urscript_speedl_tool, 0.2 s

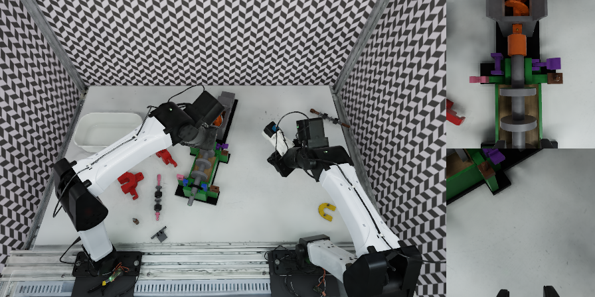R 164 705 398, -40 80 46, 73 -3 68, 21. L -53 670 443, 15 88 45, 97 -3 -26, 22. Camera 880, 1 85 52, 100 -1 0

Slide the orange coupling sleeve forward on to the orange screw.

speedl(in_tool([-0.029, 0.046, -0.049, -0.13, 0.05, 0.15]), a=5) # right
rq_move(204) # right
speedl(in_tool([0.033, -0.006, 0.084, 0.02, -0.14, -0.02]), a=5) # left
rq_move(202) # left
